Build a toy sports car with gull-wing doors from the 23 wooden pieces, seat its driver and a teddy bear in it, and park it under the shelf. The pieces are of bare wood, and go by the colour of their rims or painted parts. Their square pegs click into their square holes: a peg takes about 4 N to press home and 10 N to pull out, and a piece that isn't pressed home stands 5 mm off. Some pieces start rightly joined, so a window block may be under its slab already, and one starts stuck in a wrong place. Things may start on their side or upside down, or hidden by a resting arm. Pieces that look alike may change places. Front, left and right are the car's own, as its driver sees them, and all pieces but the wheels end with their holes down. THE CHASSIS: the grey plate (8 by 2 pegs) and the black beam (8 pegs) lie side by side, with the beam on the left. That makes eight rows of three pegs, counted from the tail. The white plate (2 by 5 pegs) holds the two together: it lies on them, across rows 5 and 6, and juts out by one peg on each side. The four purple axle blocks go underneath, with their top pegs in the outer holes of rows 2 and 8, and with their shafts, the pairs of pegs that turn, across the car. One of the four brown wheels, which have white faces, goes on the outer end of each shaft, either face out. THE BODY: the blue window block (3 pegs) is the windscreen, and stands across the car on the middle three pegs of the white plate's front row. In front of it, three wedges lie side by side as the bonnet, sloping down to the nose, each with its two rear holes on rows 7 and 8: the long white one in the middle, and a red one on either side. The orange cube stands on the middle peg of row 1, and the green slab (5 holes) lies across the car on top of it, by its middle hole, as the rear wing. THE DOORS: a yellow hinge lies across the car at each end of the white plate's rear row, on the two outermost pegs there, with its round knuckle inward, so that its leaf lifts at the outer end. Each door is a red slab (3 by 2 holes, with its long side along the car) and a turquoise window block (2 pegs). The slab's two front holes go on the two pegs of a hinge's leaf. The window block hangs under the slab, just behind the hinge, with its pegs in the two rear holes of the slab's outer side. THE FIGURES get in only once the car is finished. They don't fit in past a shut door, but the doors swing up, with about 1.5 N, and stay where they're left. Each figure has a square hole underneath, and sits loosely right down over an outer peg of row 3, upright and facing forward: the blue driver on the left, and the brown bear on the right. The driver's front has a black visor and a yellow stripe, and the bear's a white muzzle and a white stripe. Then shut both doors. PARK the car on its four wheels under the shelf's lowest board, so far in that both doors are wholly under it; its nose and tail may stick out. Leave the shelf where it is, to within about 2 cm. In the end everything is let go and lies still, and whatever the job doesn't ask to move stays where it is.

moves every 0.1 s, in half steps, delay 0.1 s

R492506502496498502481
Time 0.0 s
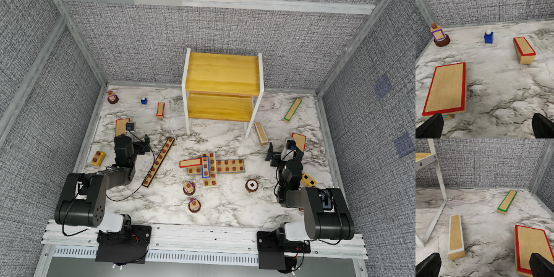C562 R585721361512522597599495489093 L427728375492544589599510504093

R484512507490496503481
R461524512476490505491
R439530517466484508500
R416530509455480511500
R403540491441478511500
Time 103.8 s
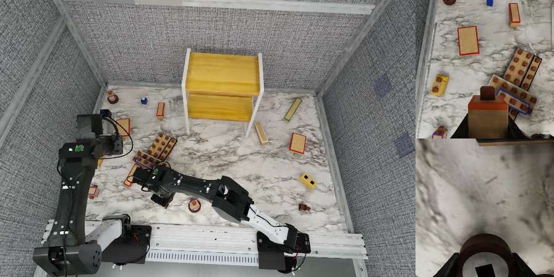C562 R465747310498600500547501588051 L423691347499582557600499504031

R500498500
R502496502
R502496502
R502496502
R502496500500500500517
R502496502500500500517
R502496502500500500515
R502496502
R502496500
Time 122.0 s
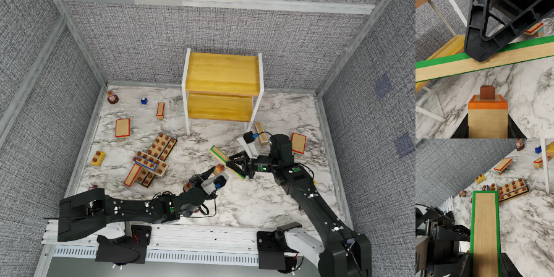C562 R523695329409535521537550578031 L515706326558524578565545439031

L512512505500502506490
L508520504498502508490
L508516502500502506490
L508516502500502506490
L508516504500502506490
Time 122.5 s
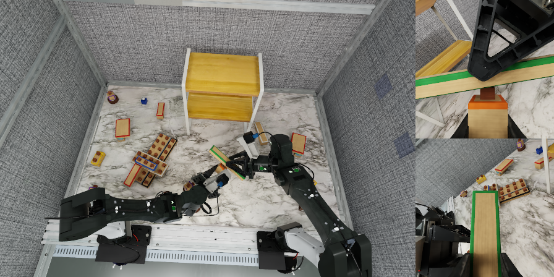C562 R522694329408534520536550578031 L517704326558523578565544439031

L506516504500502506490
L506516504500502506490
L508514502500502506490
L506514502500502506490
L506514504500502506490
L506514504500502506490
L506514504500502506490
L508514502500502506490
L508514502500502506490
L506514502500502506490
L506514504500502506490
L506514504500502506490
L506514504500502506490
L506514504500502506490
L506514504500502506490
L506512502
L506506502
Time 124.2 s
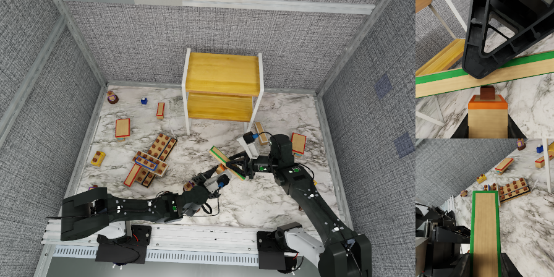C562 R522694329408534520536551578031 L517706326558524578564546438031

L504500502
L504496502
L502496502
hold
L500498500500498500490
L502496502
L504494502
L504496504
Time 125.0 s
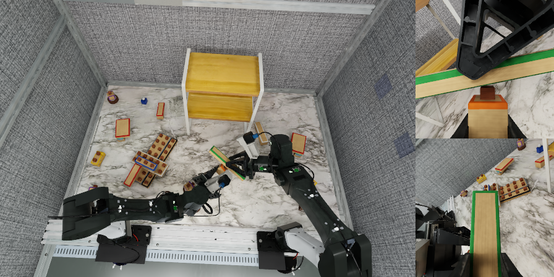C562 R522694329408534520536551578031 L518705326558524578564546438031

L504498504
R500506498498500498490 L506492504500498500490
R500512494494500498490 L510478503502500494490
R499520490490498497490 L512460503503500486490
R499530484486498495490 L516442503505500478490
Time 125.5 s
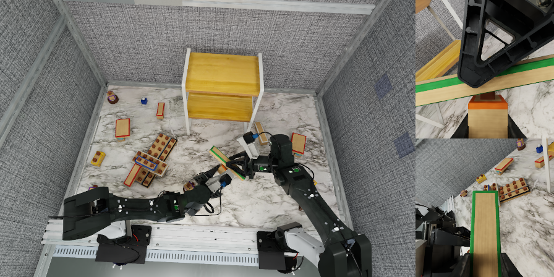C562 R522695329408534520536551578031 L518705326558524578564546438031

R501536486484500493490 L512432505507498474490
R505542488481502491490 L508422508506496472490
R507548490479504489490 L507414510508494469490
R510552491477506487490 L503406512508492467490
R512556491477506487490 L501402514508492465490
R512556491477508487490 L501400514510490463490
R512554491477508487490 L501398514510492461490
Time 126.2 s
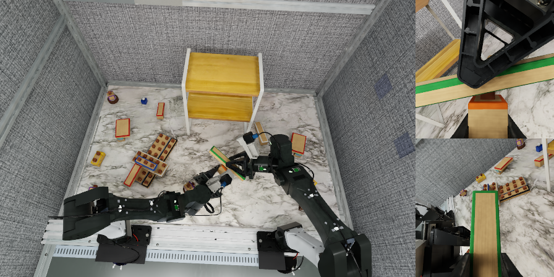C562 R523695329409535520537551578031 L518705326557525578563547438031

R512552491479508487490 L501396514510492461490
R512552491477506487490 L503396514513492451490
R509552489477506487490 L505398512515490441490
R509550487477506489490 L507400512516490433490
R507550488477504489490 L509402510518492427490
R505548484477502489490 L508402506518494425490
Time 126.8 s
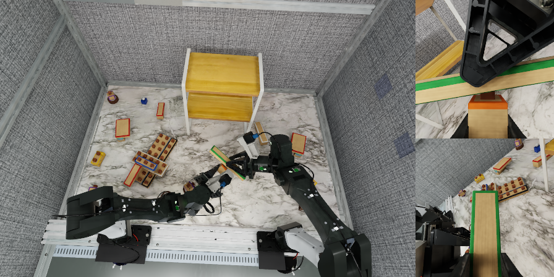C562 R523695329409535521538550578031 L519705327558520579567545440031

R503546480477500491490 L508404502518496427490
R501544474476498493490 L508400500518498429490
R496542470474494495490 L510398495518500429490
R494546462472492496490 L512386493517504437490
R492550456468490496490 L514374491513508445490
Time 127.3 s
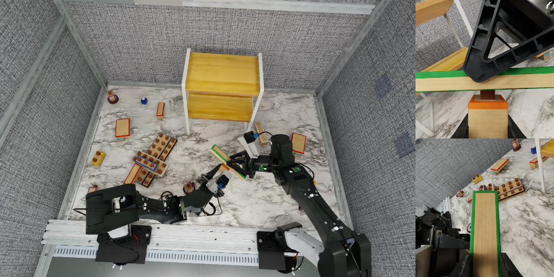C562 R523695330409536523539549578031 L521706328557506582575536445031

R491556450464490494490 L513358489513508443490
R491564446458492494490 L515344487515510439490
R493570442456492492490 L515340487517508437490
R493574438453494491490 L515334485515506437490
R493572438455492486490 L515332487515508437490
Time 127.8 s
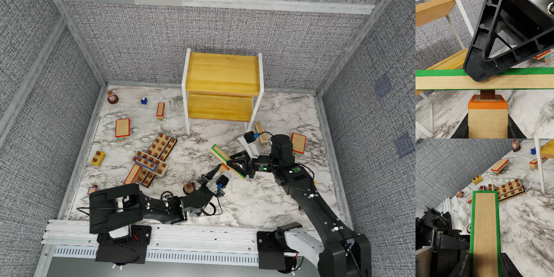C562 R523695330409535523539549578031 L521706328557505582576535445031

R493572440455490484490 L515330489515508439490
R493570444455488486490 L516330491517512437490
R491566446455484490490 L514326491518516435490
R491566446458484494490 L513326489518518431490
R491562446460484498490 L515326487518520429490
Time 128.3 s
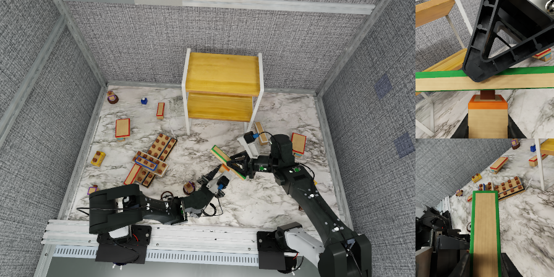C562 R523696330410537523540550577031 L521707328556506582576536446031

R493562444462486500490 L517328483516520427490
R493564442462488500490 L517328481514518427490
R493566440460490496490 L517328481514516429490
R493568440458490492490 L517328481514514431490
R493570440453492491490 L517328483514514433490
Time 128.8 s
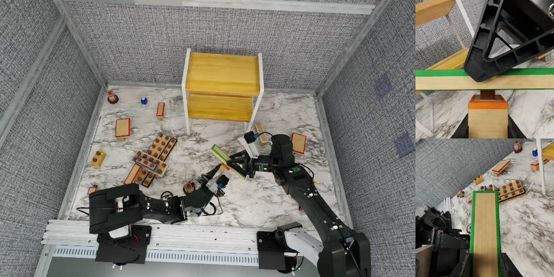C562 R523695330409534523538548579031 L521707329557506582576536445031

R493568440451492489490 L515330485516512433490
R491550454464494492490 L513368489513510449490
R492530468474494495490 L512404491508506464490
R493510480486496499490 L506442496505504478490
R493490490498496500490 L500478496502502492490
R493490490 L502476496502502492490
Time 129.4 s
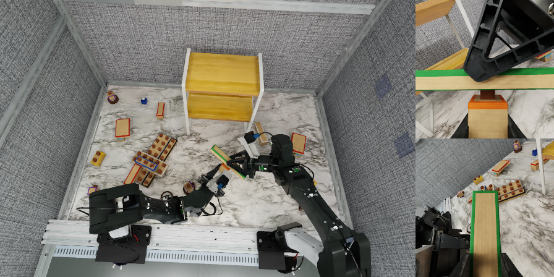C562 R523696330409534523538548579031 L521707329557506582576536445031

R493492490 L502474496501502490490
R491492490 L502472496501502490490
R491492490 L502472496501502490490
R493492490 L502472496501502490490
R494492492 L502472496501502490490
R494492492 L502472496501502490490
R494492492 L502472498501502490490
R494492492 L502472496501502490490
R494492492 L502472496501502490490
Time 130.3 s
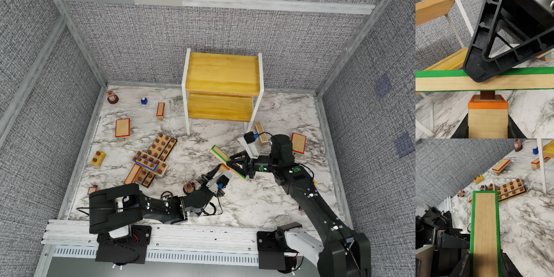C562 R523696330409535522538549579031 L521707329557506582576536445031

R494492492 L502472498501502490490
R496496492 L502474498501502490490
R496498494 L502476496502502492490
R498498494 L502476496502502492490
R498498494 L502476496502502492490
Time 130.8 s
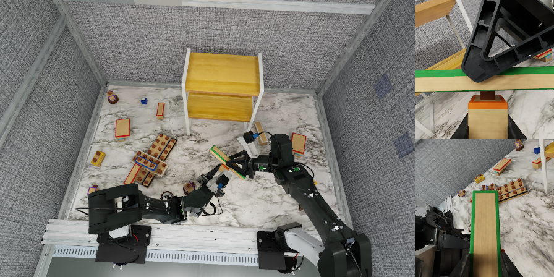C562 R523695330409535521537549579031 L521706329557506582576536445031

R498500494 L502476496502502492490
R498500494 L502476496502502492490
R498500494 L502476496502502492490
R498500496 L502478498502502492490
R498502496 L502480498502502492490
R498504496 L504482498502502492490
R500506496 L504484498502502492490
R500506496 L504484498502502492490
R500506496 L504484498502502492490
R500506496 L504484498502502492490
R498506496 L498490496502502492490
R500504496 L494498492502502492490
R500506496 L485510489502502492490
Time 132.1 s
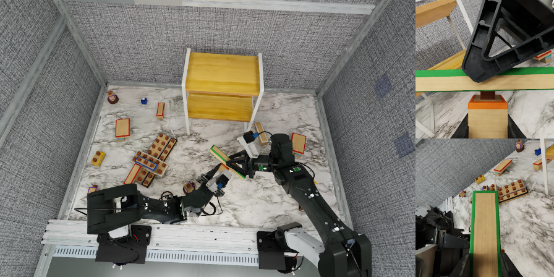C562 R523694329409535521537549579031 L520705328557505582576535445031

R500506498 L479524487502502494490
R502508502 L475534487
R506510508498506498490 L473544489
R507508510498506498490 L478544493497500512490
R507506512500506498490 L480546495493500524490
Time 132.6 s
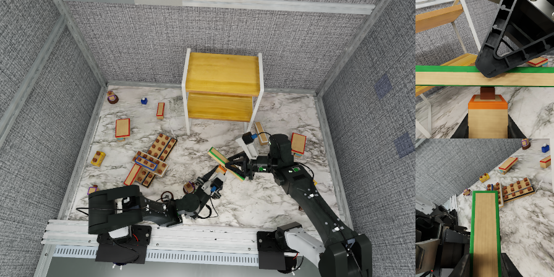C562 R522694327408534518534551579031 L518704326558499581578530445031

R507506512502506498490 L480544497490502537490
R507504514502506498490 L480542499489502547490
R507504514502506498490 L482542499489504549490
R507504514502506498490 L486544499487504549490
R507504514502506498490 L490546503488504545490
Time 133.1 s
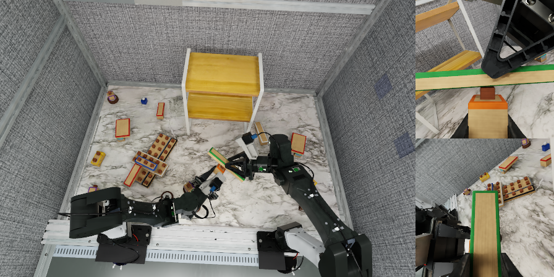C562 R522694327408534517534551579031 L515703325560507580573537442031

R507504514502508498490 L492546504490504541490
R507504514502508498490 L492546504492502533490
R507504514502506500490 L492544504493500526490
R507504514504506498490 L490544505495498522490
R507504514504506498490 L488542507495498520490
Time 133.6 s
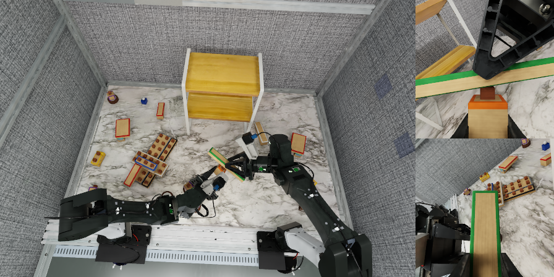C562 R522694327408534517534552578031 L516703324561516578567542439031

R507504514504506498490 L488542507497496518490
R507504514504506498490 L488540507497496518490
R507502514504506500490 L486540507497496518490
R507502514504506500490 L488540507497496518490
R507502514504506500490 L488538507497496518490
R507502514506506500490 L488540507497496518490
R507502514506506500490 L488538507497496518490
R505502514506506498490 L488538507497496518490
R505500514506506498490 L488538507497496516490
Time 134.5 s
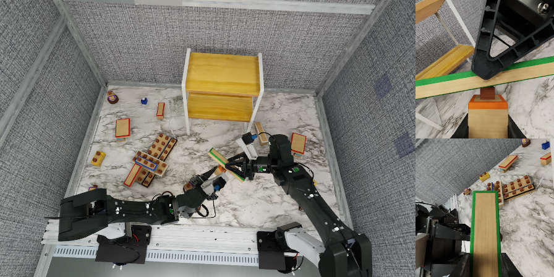C562 R522694327408534517534552578031 L516703324561517578566543439031

R507500514506506498490 L488538507497496516490
R507500514504506500490 L488538507497498516490
R507500514504506500490 L488538507497498516490
R507500514504506500490 L488538507497496516490
R505500512506506498490 L486538507497496516490
R505500512506504498490 L486538507497496516490
R505500512506504498490 L486538507497496518490
R505500512506504500490 L486538507497496518490
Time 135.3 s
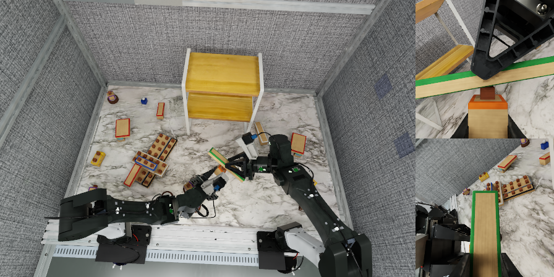C562 R522695327408535518535552578031 L516703324561517577566543438031

R505500510506504500490 L486538507497496518490
R505500510506504500490 L486538507497496518490
R505500510 L486538507497496516490
R505498510 L488534507497496516490
R505498510 L490530505497498512490
R505498510 L492526504499498510490
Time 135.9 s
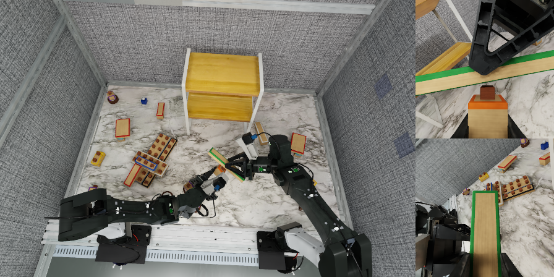C562 R522695327408535518535552578031 L515705325560519578565544438031

R505498510 L492524504499498510490
R505498510 L492524504499498510490
R505498510 L494524504498498508490
R502500506 L494524502498498508490
R502500504 L494522502498498508490
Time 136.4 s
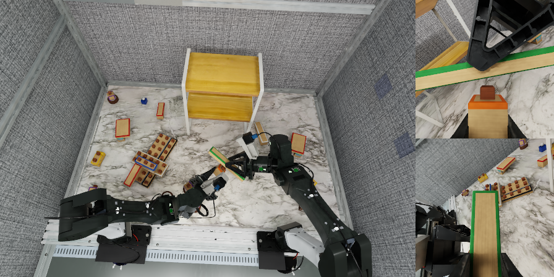C562 R522695328408534519535551579031 L515705325560520578565544438031

L494522502498498508490
L494524502499498510490
L494524502499498510490
L498518502497496510490
L506510500495492512490
L512504499493490512490
L506508502495490510490
